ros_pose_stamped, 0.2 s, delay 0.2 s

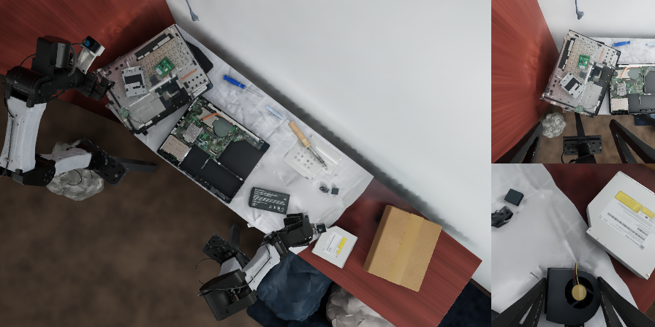R 264 -461 19, 41 -39 -82, -67 -74 1, 73. L 271 356 303, 44 0 -90, 0 -100 0, 95. Camera 282 -170 1265, 3 2 -100, 59 -81 0
right_pose: {position: {x: 0.2636, y: -0.4613, z: 0.0188}, orientation: {x: 0.892, y: -0.341, z: 0.275, w: 0.111}}
right_gripper: {position: 0.0731}
left_pose: {position: {x: 0.2710, y: 0.3559, z: 0.3028}, orientation: {x: 0.975, y: -0.001, z: 0.223, w: 0.002}}
left_gripper: {position: 0.0946}

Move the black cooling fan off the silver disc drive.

right_pose: {position: {x: 0.2687, y: -0.4675, z: 0.0125}, orientation: {x: 0.884, y: -0.345, z: 0.295, w: 0.114}}
right_gripper: {position: 0.0530}
